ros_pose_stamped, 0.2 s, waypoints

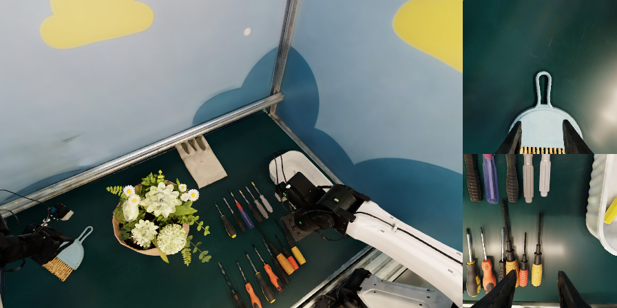R 232 -261 116, 17 -1 -99, -1 -100 0, 46. L 554 359 72, 29 -33 -90, -84 -54 -7, 41. Camera 155 2 762, 50 -29 -82, -50 -87 1
right_pose: {position: {x: 0.2322, y: -0.2608, z: 0.1164}, orientation: {x: 0.996, y: -0.006, z: 0.085, w: 0.002}}
right_gripper: {position: 0.0456}
left_pose: {position: {x: 0.5543, y: 0.3595, z: 0.0721}, orientation: {x: 0.851, y: -0.476, z: 0.209, w: 0.075}}
left_gripper: {position: 0.0406}

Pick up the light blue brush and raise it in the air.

right_pose: {position: {x: 0.2321, y: -0.2608, z: 0.1163}, orientation: {x: 0.996, y: -0.005, z: 0.086, w: 0.002}}
right_gripper: {position: 0.0461}
left_pose: {position: {x: 0.5606, y: 0.3439, z: 0.0312}, orientation: {x: 0.852, y: -0.475, z: 0.205, w: 0.079}}
left_gripper: {position: 0.0403}
